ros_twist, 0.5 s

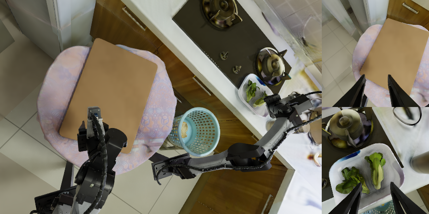R 235 -740 220, 21 -55 -81, -95 -31 -3, 57. L 298 109 246, 61 -1 -79, -6 -100 -3, 46. Camera 324 150 969, -2 -38 -92, -17 -91 38

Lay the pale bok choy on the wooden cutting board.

right_twist: {linear: {x: 0.007, y: -0.029, z: -0.044}, angular: {x: 0.08, y: 0.05, z: 0.06}}
right_gripper: {position: 0.056}
left_twist: {linear: {x: -0.007, y: 0.111, z: 0.051}, angular: {x: -0.15, y: 0.09, z: 0.09}}
left_gripper: {position: 0.046}
